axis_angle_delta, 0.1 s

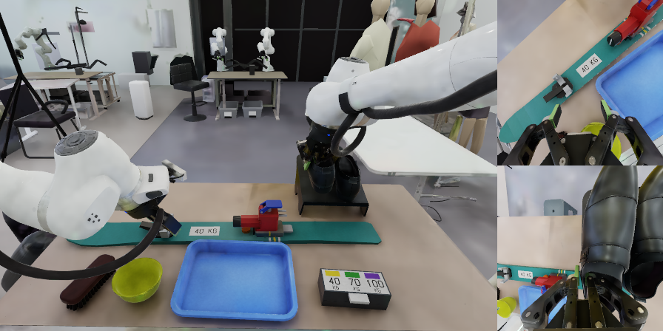R 681 -187 174, 20 18 -96, 8 -98 -17, 9. L 464 227 111, 44 -17 -88, -53 -84 -10, 82. Camera -99 1 590, 88 1 -47, 1 -100 0

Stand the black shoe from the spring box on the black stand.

right position: 0.9 0.1 -3.5; rotation: -0.26 -0.33 0.91 4.0; gripper: 0.0
